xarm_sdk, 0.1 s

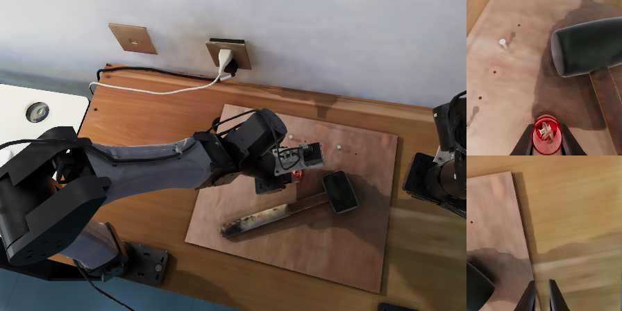R 247 -244 95, 17 -4 -98, -18 -98 1, 15. L 245 -14 30, 15 -62 -77, -96 -26 2, 26. Camera 50 -1 709, 29 17 -94, 22 -97 -11
right.set_servo_cartesian([246.6, -243.6, 94.7, 179.7, -10.1, -10.6])
right.set_gripper_position(136)
left.set_servo_cartesian([245.0, -13.6, 29.6, 178.5, -39.6, -73.7])
left.set_gripper_position(240)

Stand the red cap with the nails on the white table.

right.set_servo_cartesian([246.7, -243.7, 94.7, 179.6, -10.1, -10.5])
right.set_gripper_position(125)
left.set_servo_cartesian([244.1, 19.6, 55.0, 179.4, -40.9, -73.0])
left.set_gripper_position(179)
